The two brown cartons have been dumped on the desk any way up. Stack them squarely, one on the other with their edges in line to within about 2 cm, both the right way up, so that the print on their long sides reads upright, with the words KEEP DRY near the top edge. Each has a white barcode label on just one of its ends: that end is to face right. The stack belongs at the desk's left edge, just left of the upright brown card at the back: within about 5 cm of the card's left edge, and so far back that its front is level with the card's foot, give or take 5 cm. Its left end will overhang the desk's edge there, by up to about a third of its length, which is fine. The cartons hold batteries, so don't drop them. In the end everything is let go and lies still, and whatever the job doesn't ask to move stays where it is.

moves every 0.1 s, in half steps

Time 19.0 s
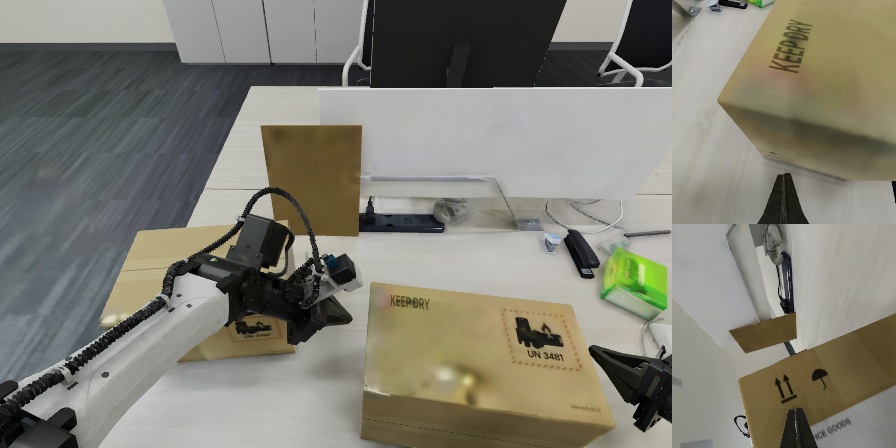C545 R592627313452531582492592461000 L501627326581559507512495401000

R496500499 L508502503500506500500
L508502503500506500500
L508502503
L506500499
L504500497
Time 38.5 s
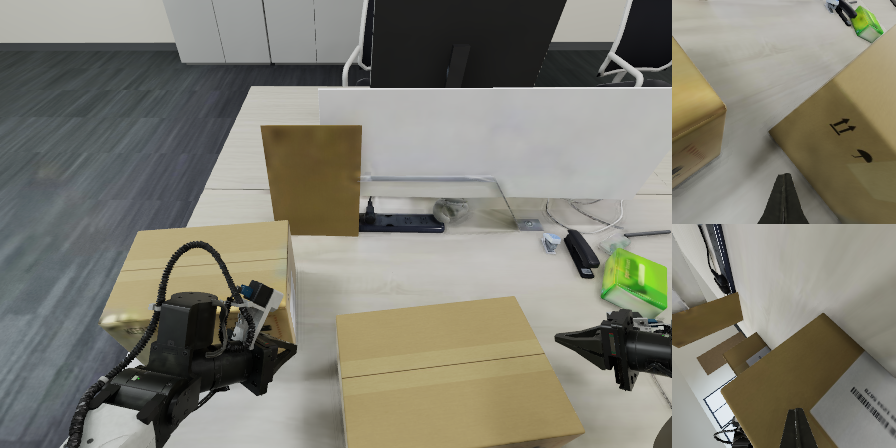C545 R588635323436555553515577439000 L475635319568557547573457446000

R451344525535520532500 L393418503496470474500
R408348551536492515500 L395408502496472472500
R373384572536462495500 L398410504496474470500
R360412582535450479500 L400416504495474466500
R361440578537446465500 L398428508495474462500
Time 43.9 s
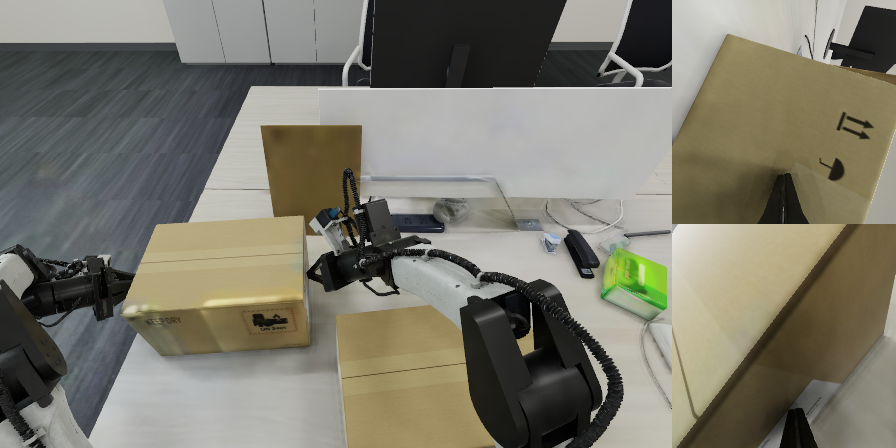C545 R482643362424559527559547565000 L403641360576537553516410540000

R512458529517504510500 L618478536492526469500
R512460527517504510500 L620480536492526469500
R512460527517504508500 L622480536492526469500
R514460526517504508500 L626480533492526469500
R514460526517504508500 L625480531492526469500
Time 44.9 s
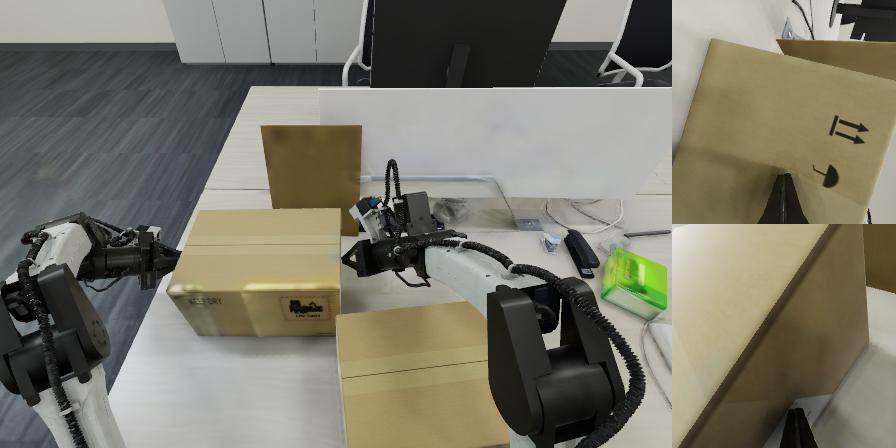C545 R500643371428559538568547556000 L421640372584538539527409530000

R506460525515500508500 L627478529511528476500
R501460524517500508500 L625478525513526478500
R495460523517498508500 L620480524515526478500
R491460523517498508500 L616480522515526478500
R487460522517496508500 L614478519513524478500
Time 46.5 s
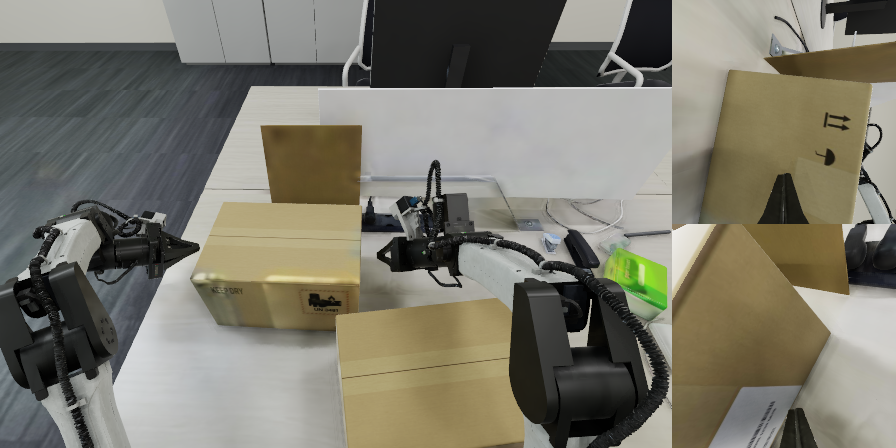C545 R519646376435561546576548543000 L420640378582537543533407517000

R518462516517510494500 L505498503500502488500
R504458514517506494500 L521502503500506488500
R504458514517506494500 L523504503500506488500
R504456514519506493500 L523504503500506488500
R504456514519506493500 L523504503498506488500
R504456514519506493500 L523504503498506488500
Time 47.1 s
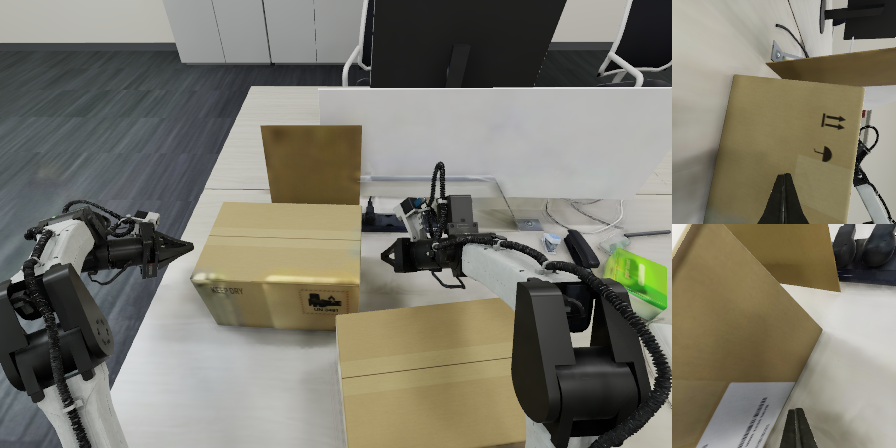C545 R520646376436561547577548542000 L419639378582537544533407516000

R502454516519506493500 L523504503500506488500
R502454516519506493500 L523504503500506488500
R500456514518504496500 L523504503498506488500
R500464512516504496500 L523504503498506488500
R499468510514504496500 L523504503498506488500
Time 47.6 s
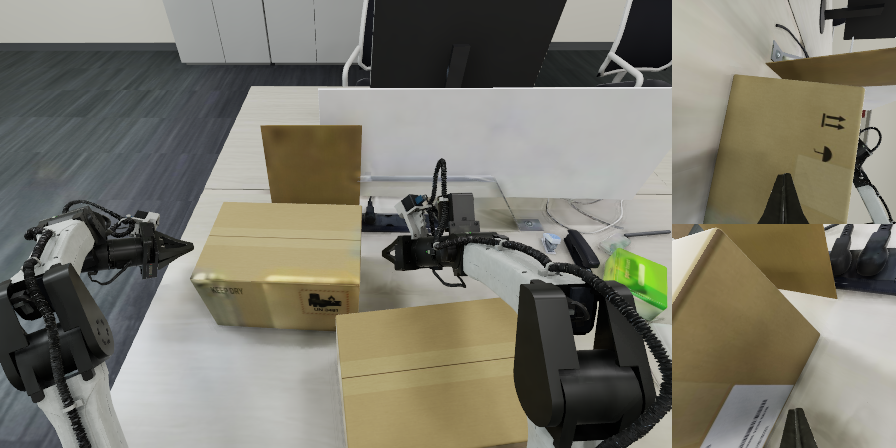C545 R521645376437561549578546542000 L419639378582537544533407516000

R499470510514504496500 L523504503500506488500
R499468510512504496500 L523504503500506488500
R499468510512504496500 L520504501498504488500
R497468510512502496500 L516504500499504490500
R497468510512502496500 L514504500499504490500
R497468510512502496500 L514504500499504490500
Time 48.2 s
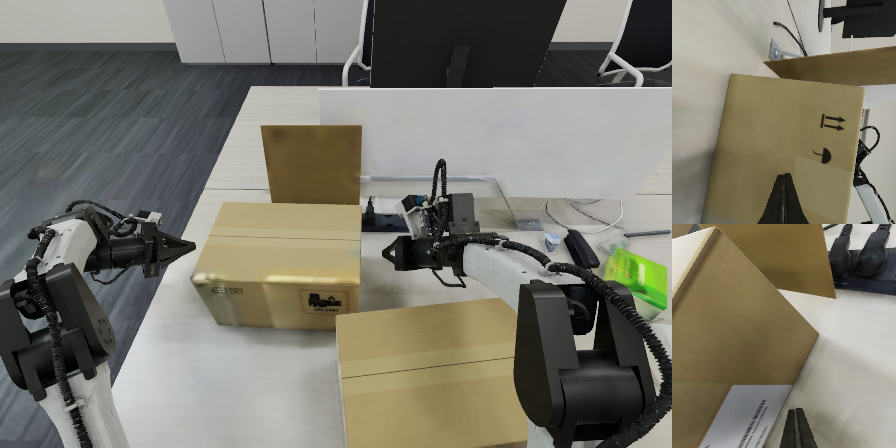C545 R521645376438561549578546542000 L420640379582536544532407516000

R497468510512502496500 L514504500499504490500
R497468510512502496500 L514504500501504490500
R499468510512502498500 L512504500501504490500
R499472510512502498500 L512502500501504492500
R501480508508502499500 L510500501501502494500
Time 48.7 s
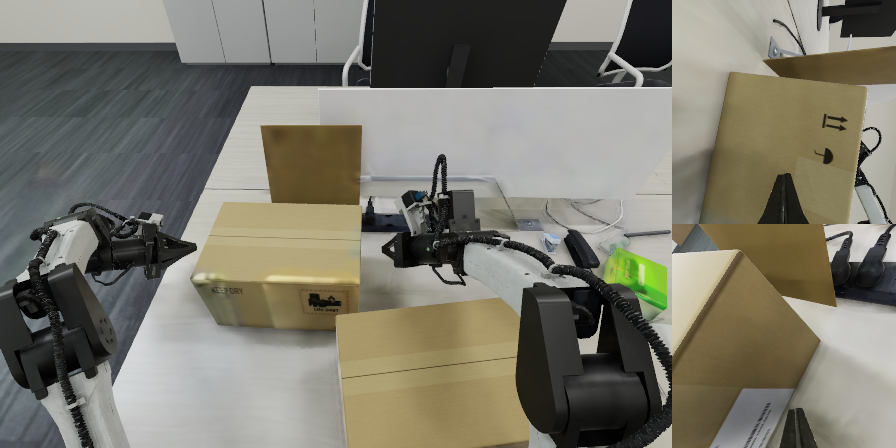C545 R520642377438560552579544544000 L420640379583535543530406517000

R501490506 L510498501
R501496504 L510500501
R501496504 L510500501
R501496504 L510500501
R501496504 L510500501
R501496504 L510500501
R501496504 L508500501
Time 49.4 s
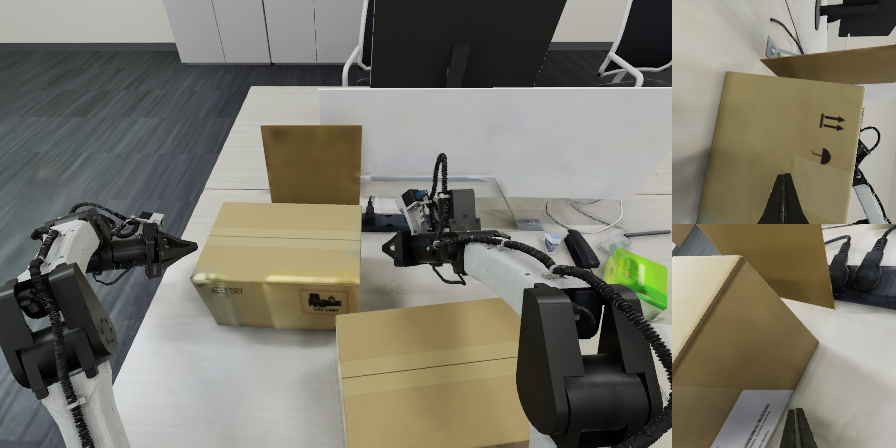C545 R521641377439559552579543544000 L421640379584533543529406516000

R501496504 L506502499
R498496502 L502504500
L500504500
hold
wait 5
R519492491496504499500 L492480489506498501500
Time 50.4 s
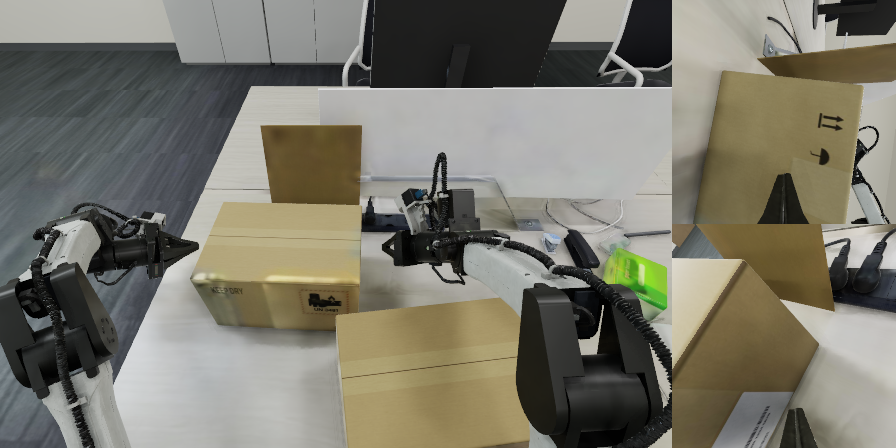C545 R520641378439559553579542544000 L421640379584532543528405516000

R538486483491508495500 L485458478512496502500
R578478467485514492500 L483416452529494508500
R610478450474518489500 L483362434551492517500
R638484447469520492500 L492336424568494523500
R640488444465520497500 L504342427576496526500
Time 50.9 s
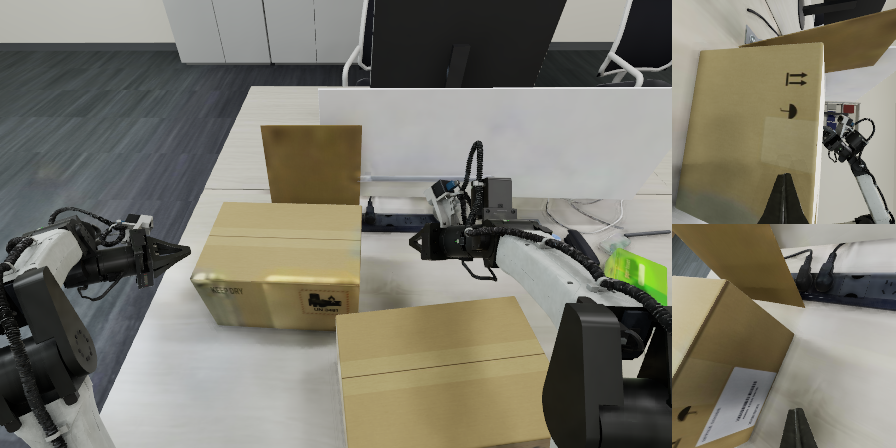C545 R537633374447563556585541533000 L423628367583528549530405504000

R633494441466516505500 L532386425574502524500
R624498436465514513500 L552424422566506523500
R616496433469514524500 L568448422564510523500
R610492432472514534500 L580452422566514525500
R603498425474514546500 L600462420566522525500
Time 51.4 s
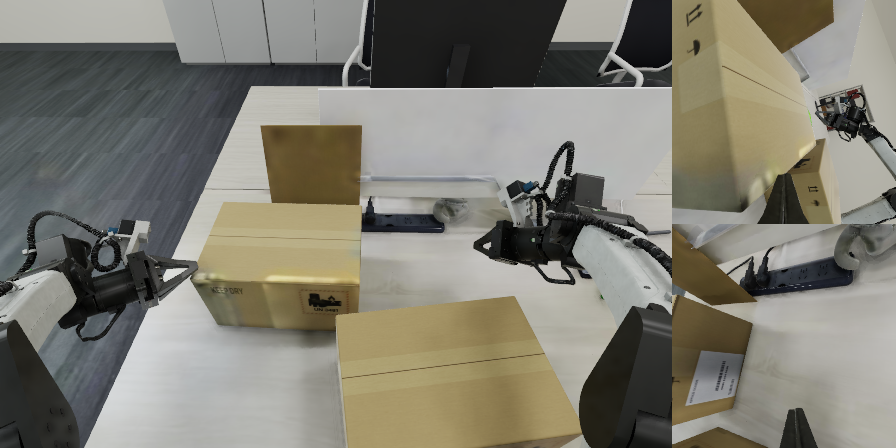C545 R566628367454567558586549513000 L436620348583519552536410474000

R596502422475516554500 L612472418564526525500
R582514410473520564500 L616490417560530522500
R569526402470524575500 L616502417553530521500
R545540385467528581500 L614512422547532518500
R522554370461532586500 L612520422543532516500
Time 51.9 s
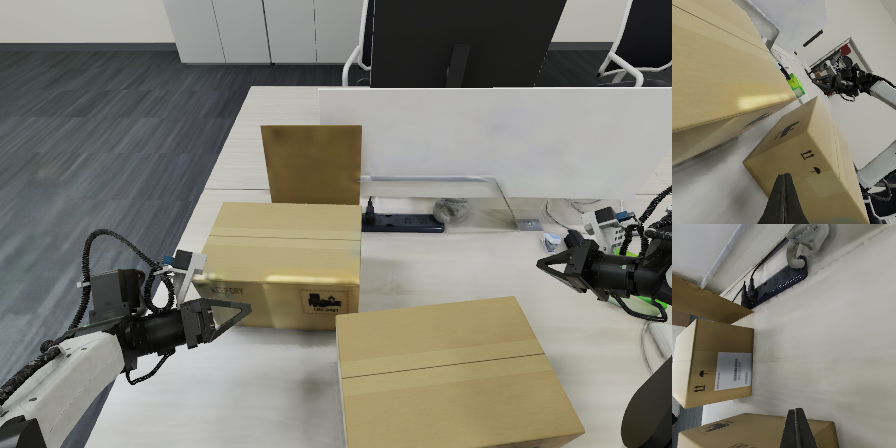C545 R589628351449558563570571492000 L463624328593514535533423446000

R492562356454536589500 L609528424534534513500
R476542354455540585500 L607536429528534514500
R461520366458540574500 L595538440520530515500
R457510379461538570500 L586542448516524516500
R454510399464532563500 L567536462514516516500
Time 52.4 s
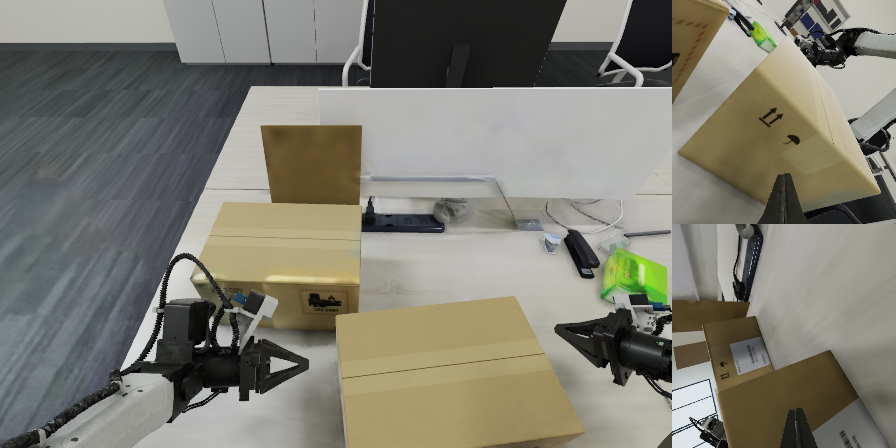C545 R589638326446554564537584460000 L486634310598517507517428433000

R453512412468530559500 L555534472512512514500
R456508433473524552500 L537522491512504512500
R460502447478518545500 L524518501510500511500
R467496466483512539500 L512514511507494509500
R470496474487510536500 L504510516505492507500
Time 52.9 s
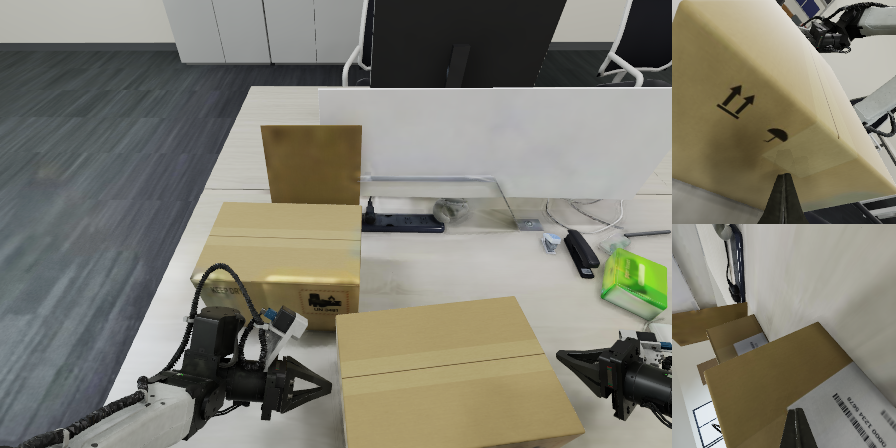C545 R587640317446554565522583450000 L493638304598520498513430430000

R471496478489508534500 L499506518505492507500
R471496480488508532500 L499504518505492507500
R471494480490506532500 L498502516505492507500
R471494482490506532500 L498502516507492505500
R471494482490506530500 L498500516507492505500
R471494482490506530500 L498500516505492505500
R471494482490506530500 L498500516505492505500
R473494482490506530500 L498500516505492505500
R473494482490506532500 L498500516505492505500
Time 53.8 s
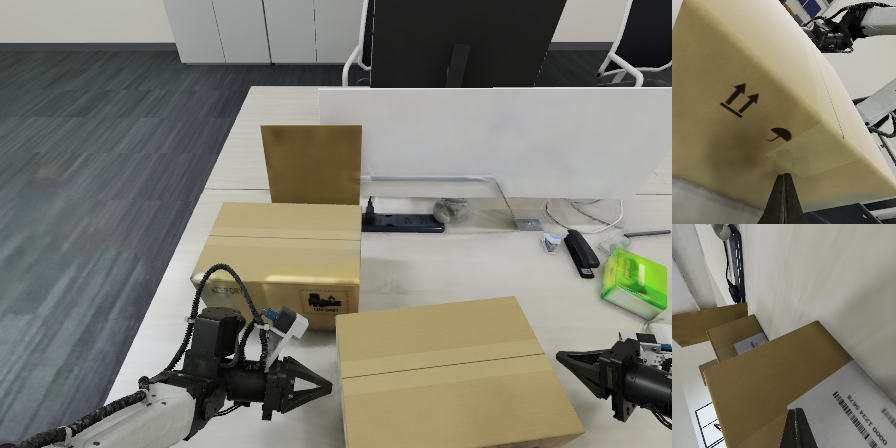C545 R587640317446554565521583449000 L493639304598521499514430430000

R471494482490506532500 L498500516505492505500
R471494482490506532500 L498500514507494505500
R473494482490506530500 L500496512506496503500
R473494482490506530500 L499494508506498501500
R473494482490506530500 L501494506
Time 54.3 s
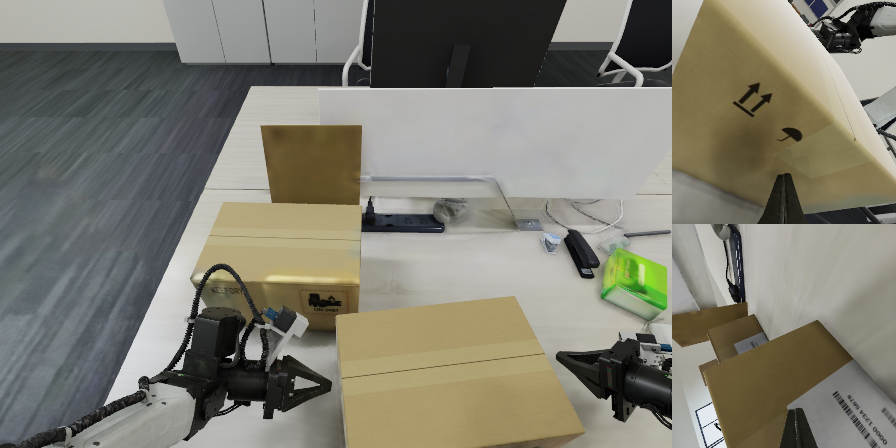C545 R587640317446554565521583449000 L493640305597523501518430430000

R473494482490506532500 L501492506
R473496482490506530500 L501492506
R473496483492506529500 L501492506
R474496485492506527500 L501492506
R476494487492504527500 L501492506
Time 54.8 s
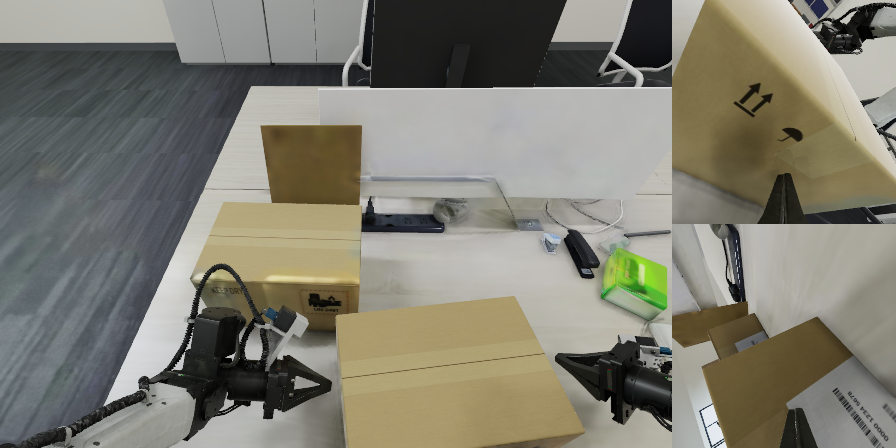C545 R586640316445553564519583448000 L493640306597523501518430430000

R476494487493504525500 L501492506
R478494487493504525500 L501492506
R478494489493504525500 L501492506
R478494489493504525500 L501492504
R478494489493504525500 L501492504
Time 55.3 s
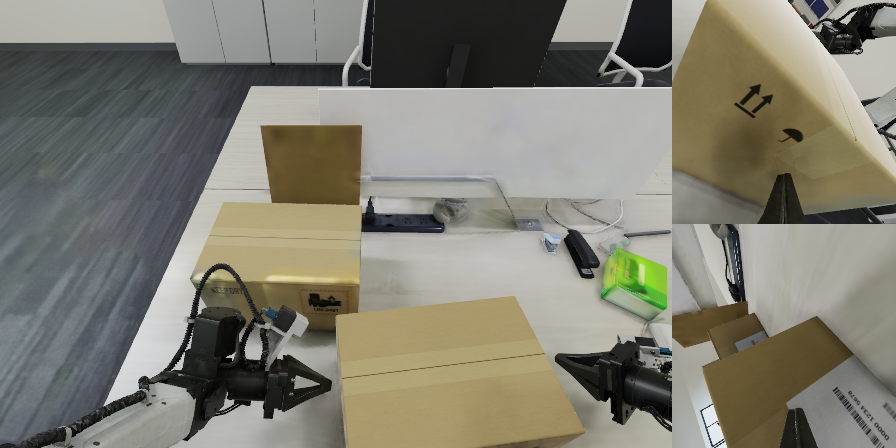C545 R586640316445553564519583448000 L493640306597524502518431430000

R478494489493504525500 L501492504
R478494489493504525500 L501492504
R480496489493504523500 L501492504
R484498490493504519500 L501492504
R487502492494502513500 L501492504
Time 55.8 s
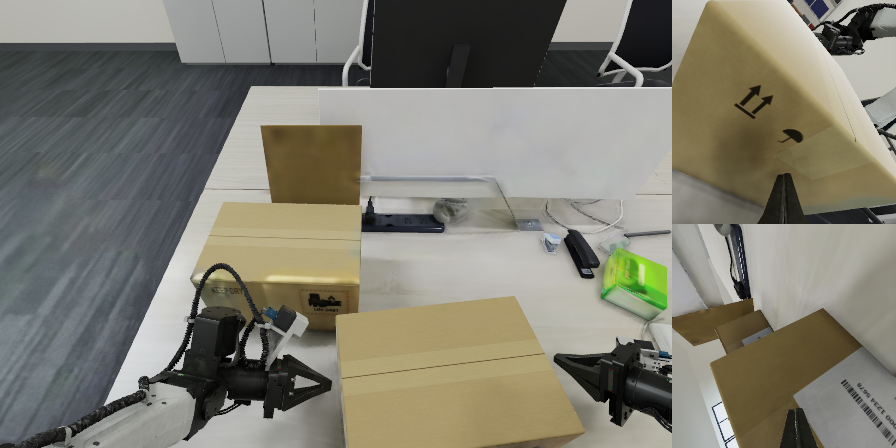C545 R585639315443550565513584447000 L493640306597523502518431430000

R489504493493502511500 L500494502
R491506493495502509500 L500496502
R491504495495500509500
R493504495495500509500
R493502495495500507500
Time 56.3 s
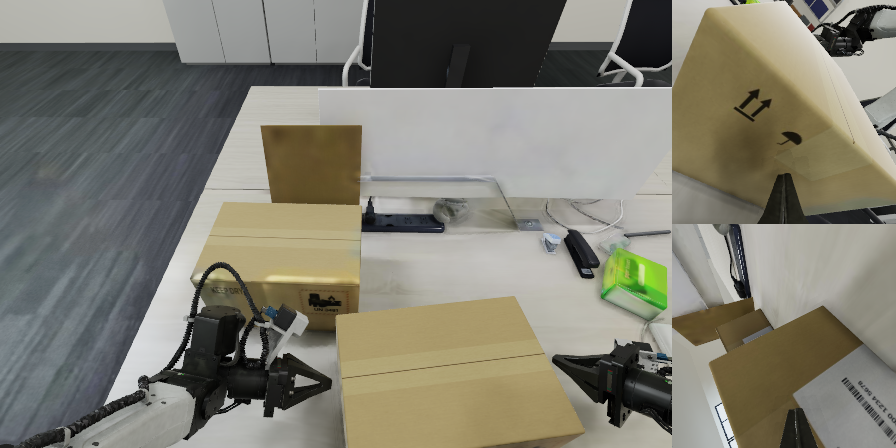C545 R584639315442549565512584447000 L493639306597523502518431430000

R495502497495500507500
R495504497495500507500
R495504497495500507500
R495504497497500506500
R481504497495498507500 L512498502500504500500
R467504494495494507500 L523498505500508500500
R452502490493492509500 L533498504500512500500
R444496490493490511500 L533508504496514501500
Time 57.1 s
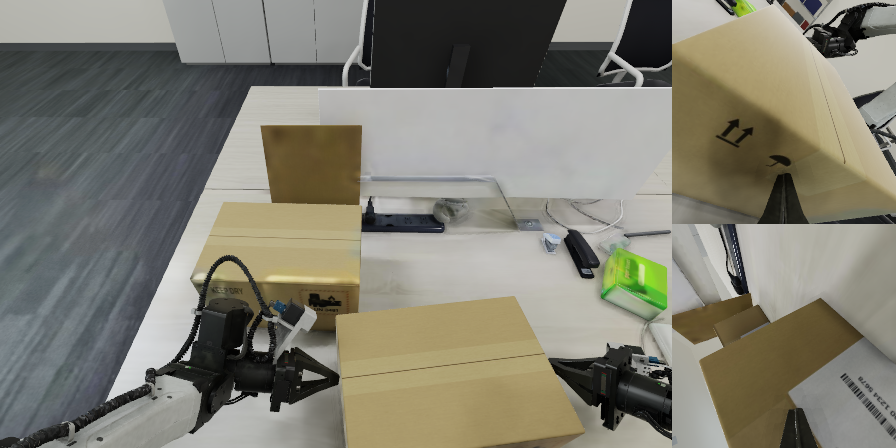C545 R581640314440549563510583445000 L496637307597522498514434426000

R445490485492490513500 L525512503494510501500
R447486483488492518500 L522510499496508501500
R446486477483492523500 L522508495500508500500
R442486476482492527500 L521504493502508500500
R438486476483492525500 L514504496500506500500
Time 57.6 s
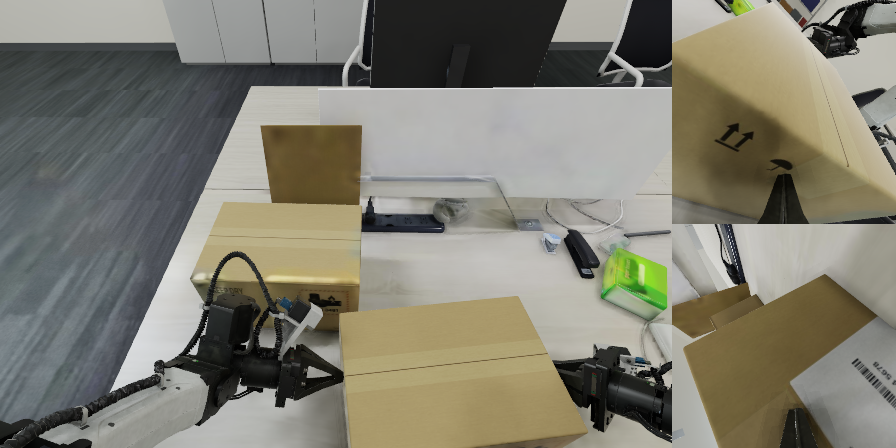C545 R577640313436548560508582443000 L498637308597523497513434426000

R434486477483490525500 L506506497498502500500
R428484476483486525500 L496506499496498501500
R422484476483484523500 L486508500496494501500
R412484476483480523500 L474508504492490501500
R402484475483478523500 L466508503490486501500
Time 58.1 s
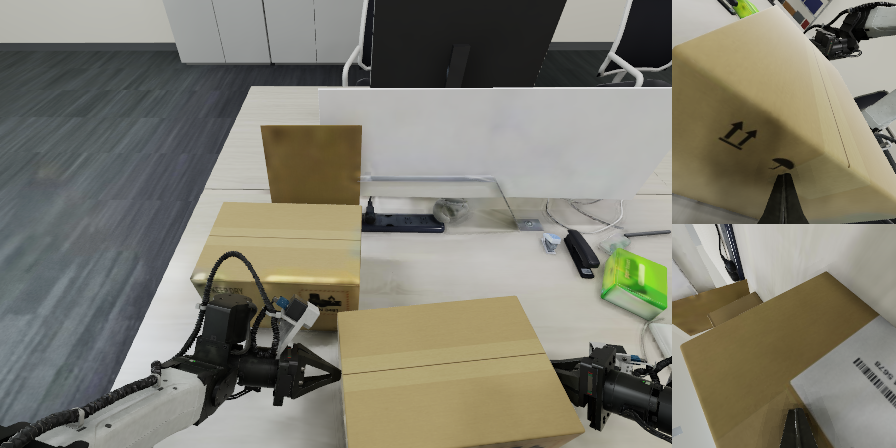C545 R575640314435548559510582444000 L496637309597523500516434427000

R395482474483476525500 L460510500484482502500
R393482474483476525500 L457510494482482502500
R395482474483474525500 L456510488474484502500
R397480474483474525500 L454512486469484498500
R400480476485474524500 L455512482467484496500
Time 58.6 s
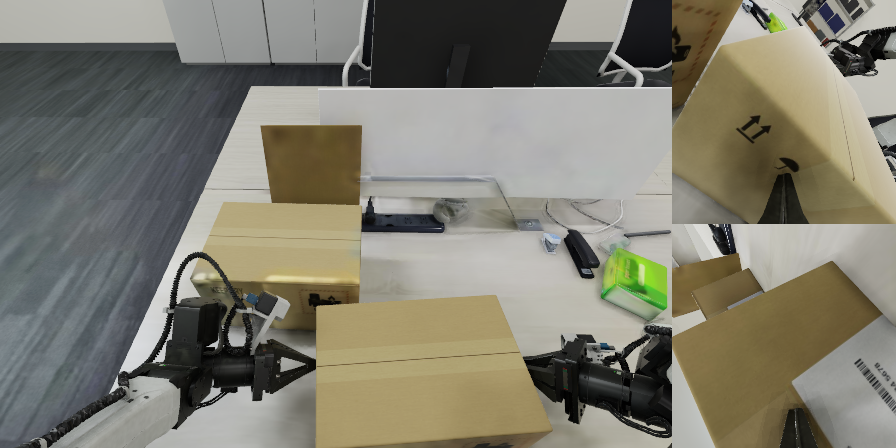C545 R565640314429548551517582446000 L486637313595526514529430435000

R401480473485474522500 L457512480467484494500
R401478473487474522500 L459510477467484493500
R404478475487474520500 L458512476464484491500
R406478475489474520500 L460512475466484489500
R410478476489474520500 L462512473468484488500
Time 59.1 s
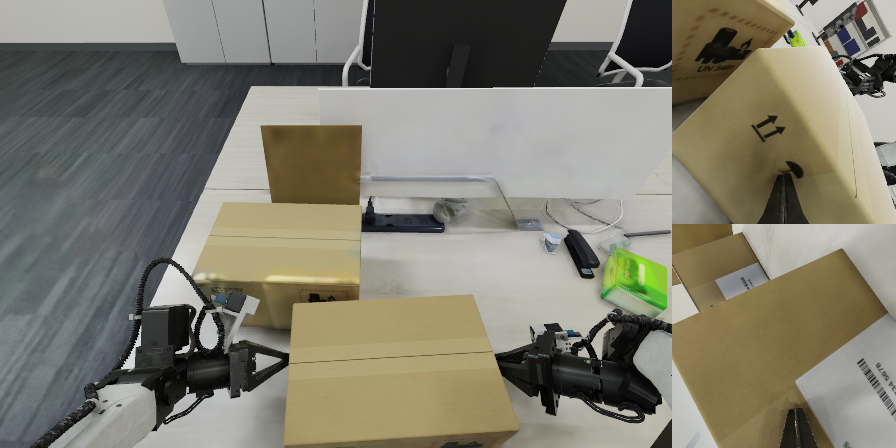C545 R555639315422547541524583449000 L476637315592528527539424448000

R412478478488474518500 L464510473474484487500
R412478478490472517500 L466510472476484485500
R414478480490472517500 L468512472478484485500
R417478481492472515500 L468512474480484485500
R419478483492472515500 L470510474481484482500
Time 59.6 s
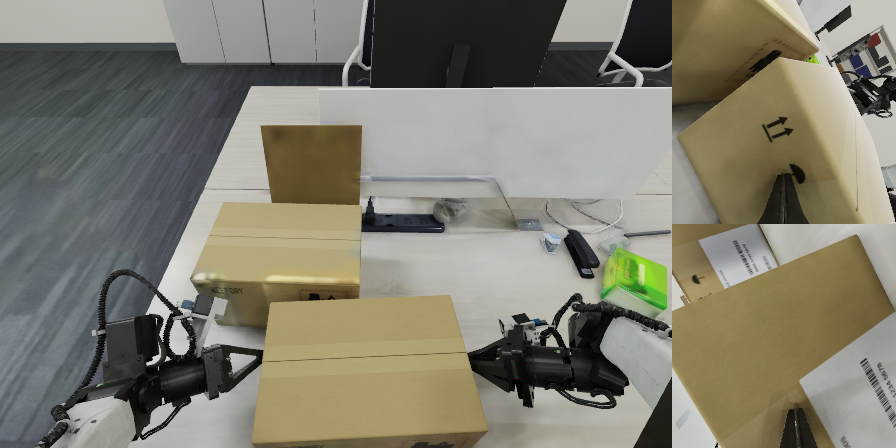C545 R545639315416547529531583454000 L465636317586529541546422457000

R419478487494472515500 L470510476481486482500
R422478491494472515500 L472510476483486480500
R422478493494472515500 L475510477483486480500
R425480496496472515500 L477508477485486480500
R425480498496472515500 L479508477485486480500
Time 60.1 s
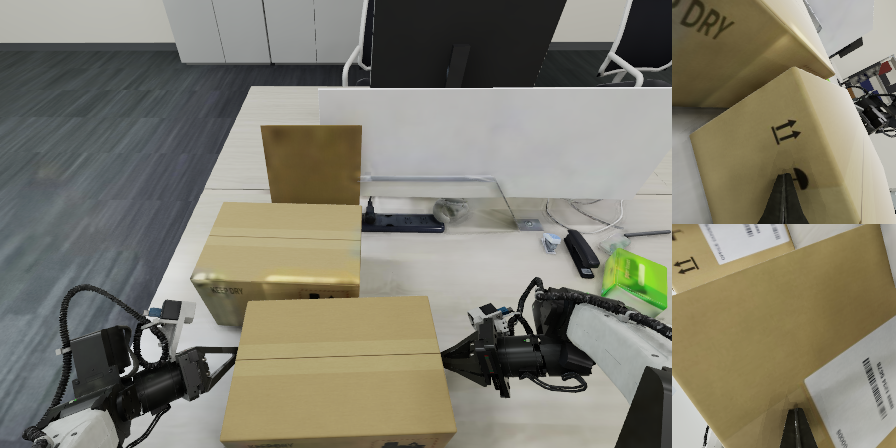C545 R534638315413547516538584461000 L455636318579529555552422466000

R427480498496474515500 L481510476485488480500
R431480497496476515500 L485510476485490478500
R435480497498478514500 L490510475485492478500
R439480498498480514500 L495510477487494478500
R445482499498482514500 L501510476487498478500
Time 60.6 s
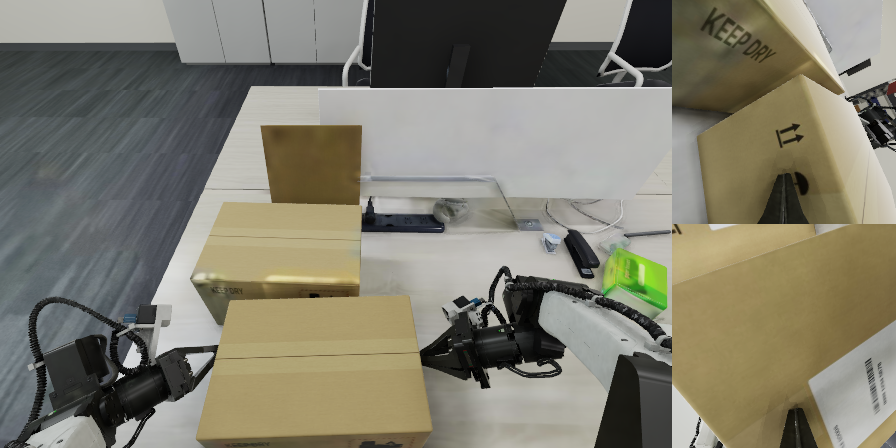C545 R527638315411546506542585467000 L448636319572528563555421473000

R448482501498484514500 L503510475487498478500
R454482500498486514500 L509510477487500478500
R458482500498488514500 L513510476489502477500
R470488500499490508500 L511514480489502481500
R480494501499492504500 L508518485488500488500
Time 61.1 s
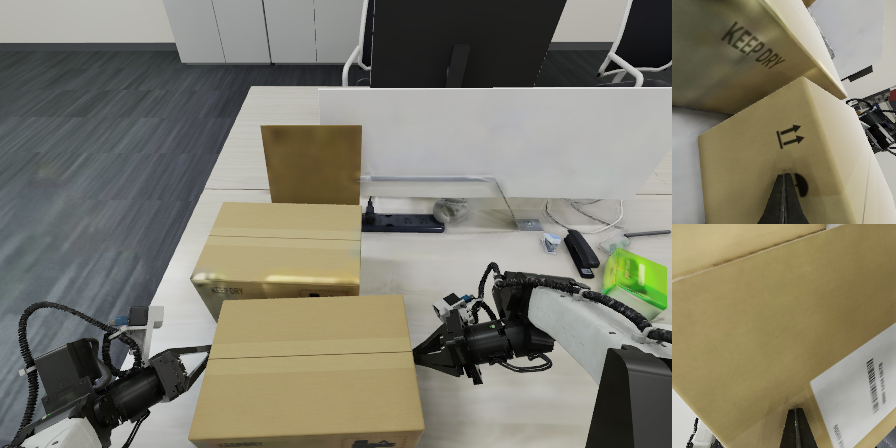C545 R524638316411546502543585468000 L446636319570528566555421475000

R506502501498500498500 L506518485488500489500
R532512500499508492500 L502520486489498491500
R562512497499522492500 L470520488489484491500
R586512494499534492500 L440520488488470489500
R563508491501524492500 L450520487490474489500
R529504492503510492500 L480520487490486489500
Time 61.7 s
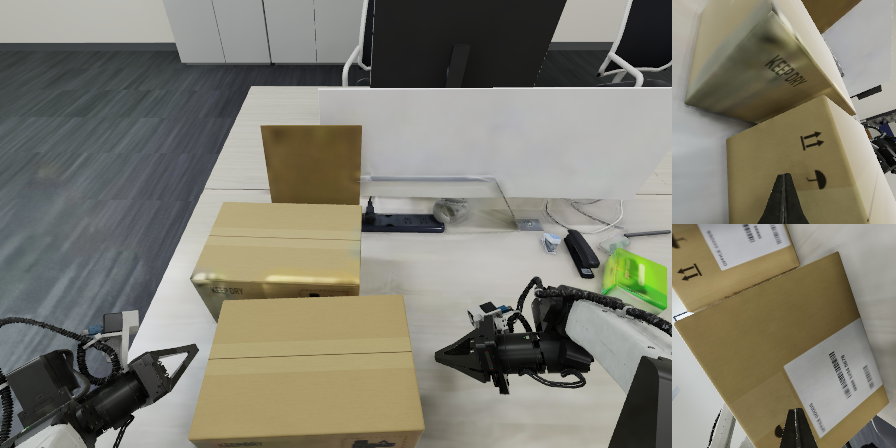C545 R536638316413545518536584460000 L437636320561528574558421482000

R503506492503496492500 L506520485490498489500
R499508492501496492500 L510520486490500489500
R499508492501496492500 L512520486490500489500
R499508492501496492500 L512520486490500489500
R499508494501496492500 L510520486490500489500
R501508494501496492500 L510520486490500489500
R501508494501496492500 L510520486490500489500
R501508494501496492500 L510520486490500489500
R501508494501496492500 L510520486490500489500
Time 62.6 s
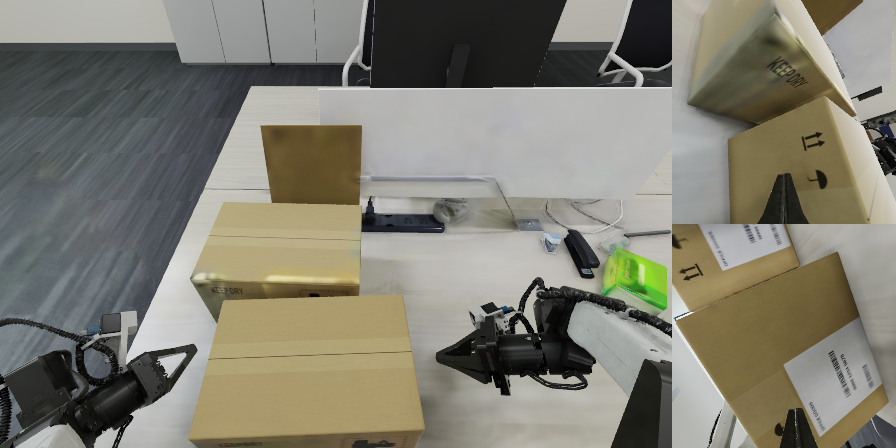C545 R536638316413546518536584460000 L437636320561528574558421482000

R501508494501496492500 L510520486490500489500
R499506494501496492500 L512520486490500489500
R499504496501496494500 L512520486490500489500
R498504498 L510520486490500489500
L509516489491500491500
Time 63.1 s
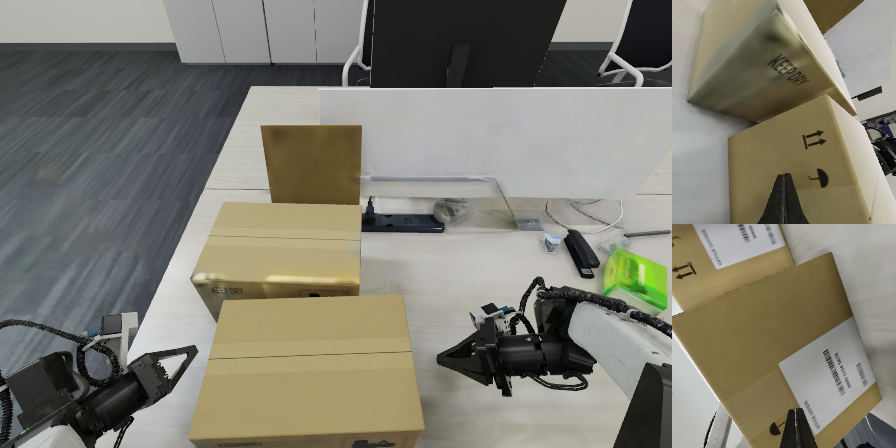C545 R536639315414548517538583460000 L437637319561528574558420483000

L511516488491500491500
L511516488491500491500
L509516489491500491500
L509516489491500491500
L509516489491500491500
L509516489491500491500
L509516489491500491500
L509516489491500491500
L509516489491500491500
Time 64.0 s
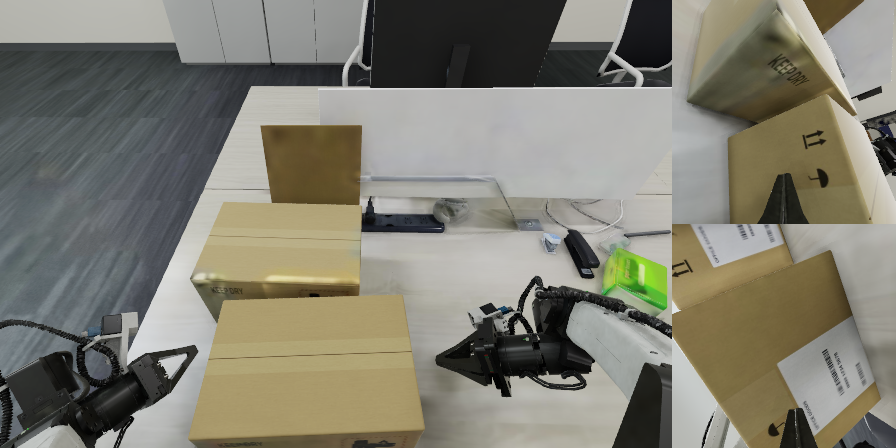C545 R536639315414549516539583460000 L437637319561528574558420483000

R498500500514498496500 L510516484477494479500
R496502499525498492500 L512516484463490467500
R492502497544496486500 L511516480436482446500
R490500499562494479500 L511512478414474433500
R491498505573494476500 L509506481399468425500
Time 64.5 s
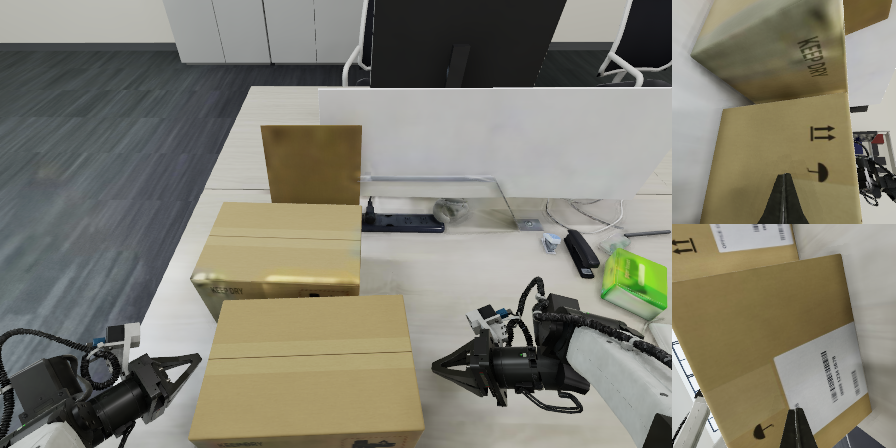C545 R534640312417550524546586478000 L438639317562534570538408512000

R493500511577494475500 L509504481390466422500
R496500517574494478500 L513510478391466424500
R497498521570496478500 L517512475393466428500
R499496524562496481500 L517510475405470439500
R501492524554496484500 L515508478416474449500
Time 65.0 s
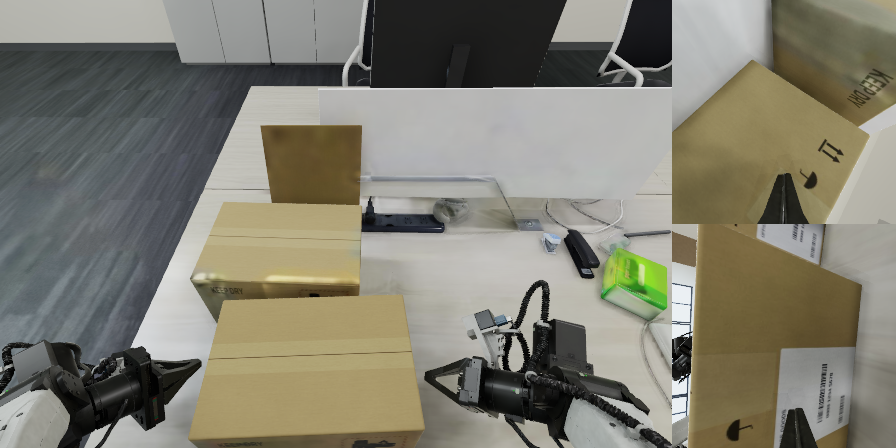C545 R531642310422548540556582511000 L439639315566547559496424565000

R504490526543498488500 L512506482434480461500
R505490523535498491500 L510504484449484471500
R505488520525498492500 L509502489465490479500
R504488518520498495500 L507498493476494485500
R504490514516498496500 L505498495483498490500
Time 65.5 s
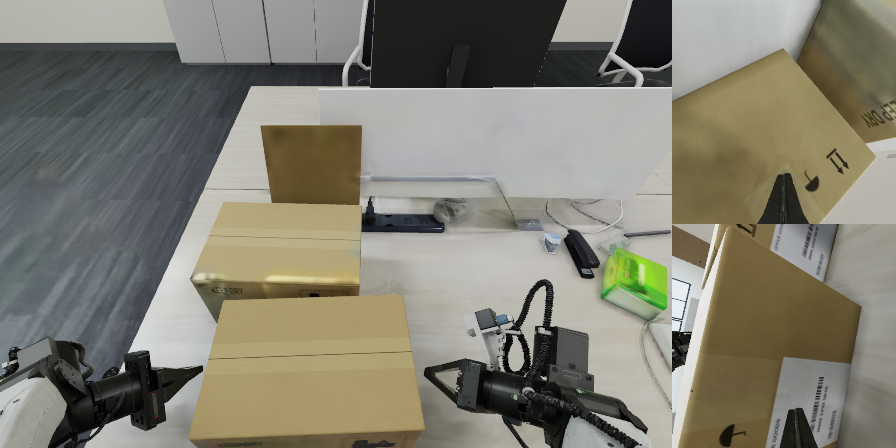C545 R531642311424546545559578521000 L440640313568550553482441579000

R502490512514500496500 L504498497487498492500
R502492512512500496500 L504498497489500493500
R501492510510500499500 L504498497489500493500
R504494512508500499500 L504498497491500493500
R504494512508500499500 L504498499491498495500
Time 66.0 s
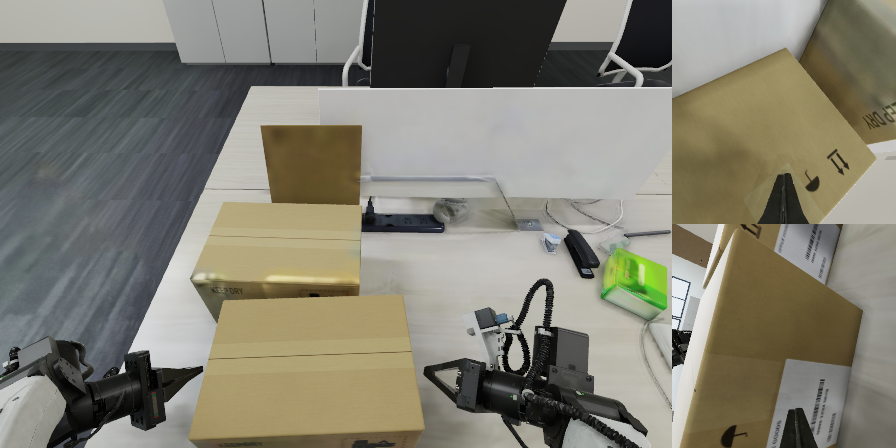C545 R531641311424545546560577524000 L440640313568551553481442579000

R503494510508500499500 L504498499491498495500
R503494510508500499500 L504498499491500495500
R503494510508500499500 L504498499493500495500
R503494510508500499500 L504496499493500495500
R503494510508500499500 L504496499493500495500
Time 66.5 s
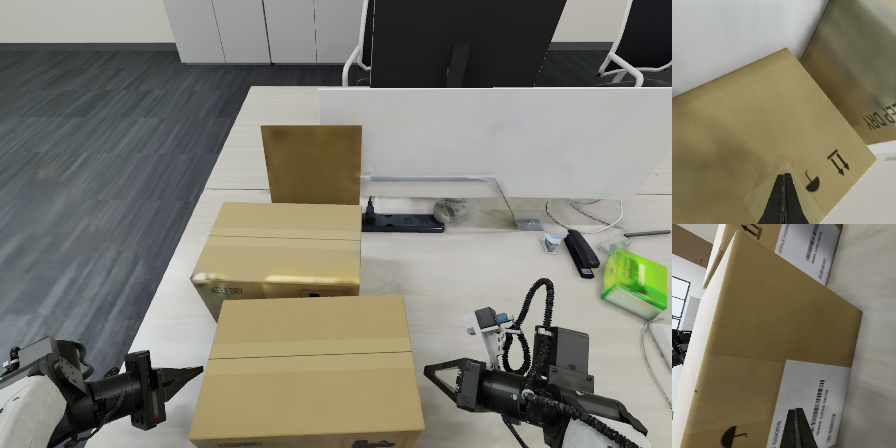C545 R531641312424545547560576524000 L440640313568551553481443580000

R503494510506500499500 L504498499493500495500
R503496506 L504496499493500495500
R503498504 L504496499493500495500
R503498504 L504496499493500495500
R503498504 L504496499493500495500
R503498504 L504496499493500495500
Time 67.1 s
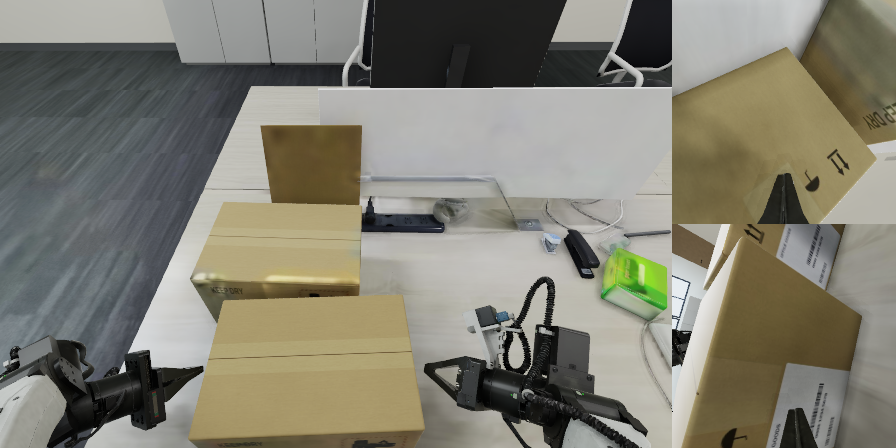C545 R531641312424545547560576525000 L440640313569551552481443580000

L502498500493500495500
L502500498494500497500
hold
hold
hold
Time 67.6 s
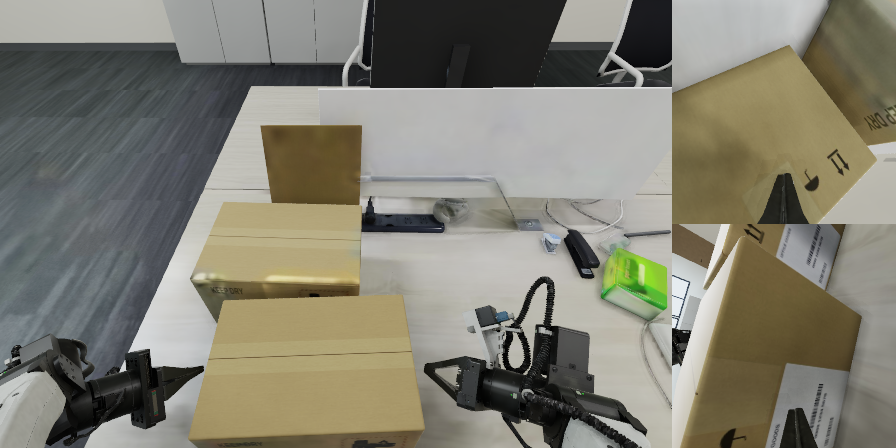C545 R531641312424545547560576526000 L440640313569551551480445581000

hold
hold
R500496502
R500496502
R488496502502494500500 L515500504500508500500
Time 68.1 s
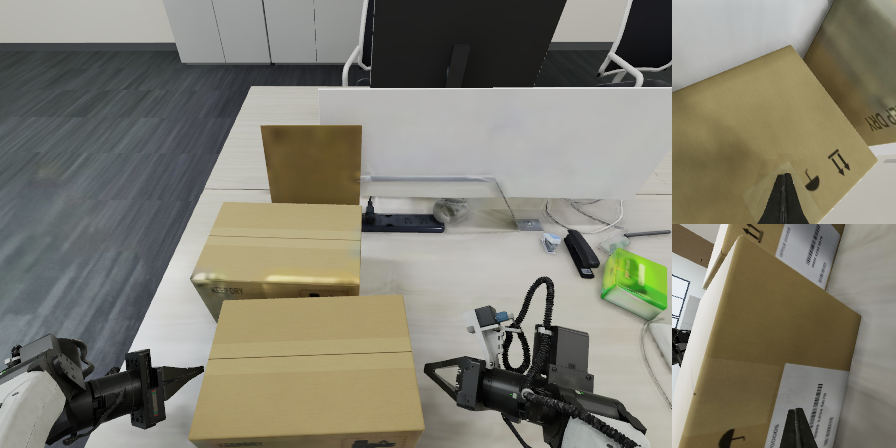C545 R531641312424545547560576526000 L441640312570551550481446582000

R476496503502488500500 L527500508500516500500
R461490497503480506500 L543494502499520494500
R449482493505474509500 L546490496496518488500
R445468483508472517500 L550482483495512477500
R444460473511472523500 L559472476491512467500
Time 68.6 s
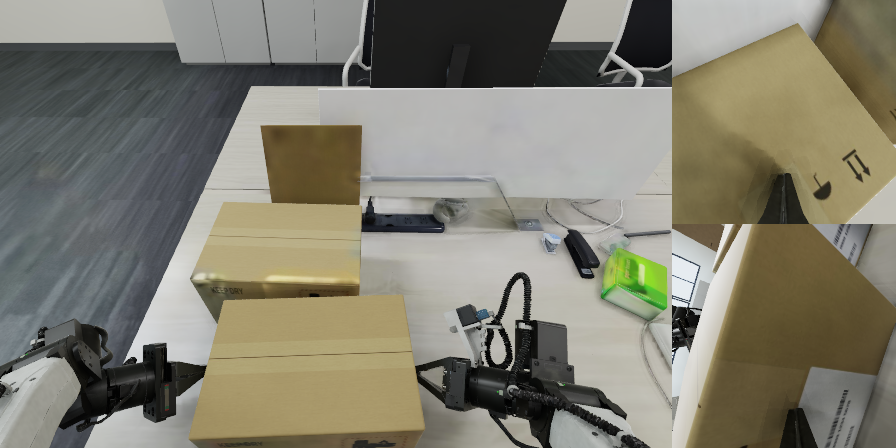C545 R525641311418543539555577532000 L446640313574552543489447584000

R446454463512470529500 L572462464485510454500
R434444447515462538500 L586452454480512442500
R434424447530458540500 L583430460483510438500
R434404445544456540500 L582406464489508435500
R433376441554452539500 L582374468494508430500
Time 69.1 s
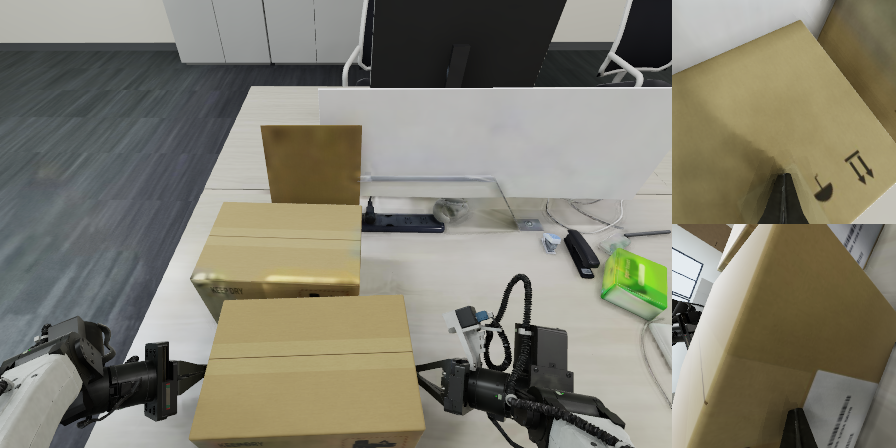C545 R524641311418540541555574539000 L447639313575553541490448585000

R432348435564446538500 L583342472502506427500
R430308433580440535500 L585304474512506424500
R430282429593436533500 L587278474522506422500
R431272427597434529500 L590268467526508426500
R431270423598432525500 L591272459529510429500
